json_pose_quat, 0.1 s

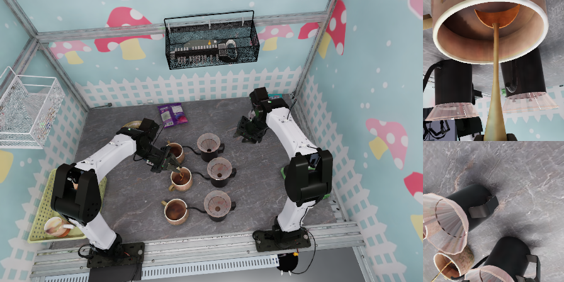R 361 -189 180, 18 41 -89, -36 -82 -45, 39. L 268 63 139, -20 -68 -71, 92 -38 10, 16. Camera -137 -48 933, 55 -3 -84, -8 -100 -2
{"right": {"position": [0.361, -0.189, 0.180], "rotation": [0.224, -0.953, 0.200, -0.049], "gripper": 0.039}, "left": {"position": [0.268, 0.063, 0.139], "rotation": [0.251, 0.779, 0.496, -0.289], "gripper": 0.016}}

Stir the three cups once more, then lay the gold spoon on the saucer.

{"right": {"gripper": 0.040}, "left": {"position": [0.268, 0.050, 0.140], "rotation": [0.243, 0.783, 0.497, -0.283], "gripper": 0.000}}
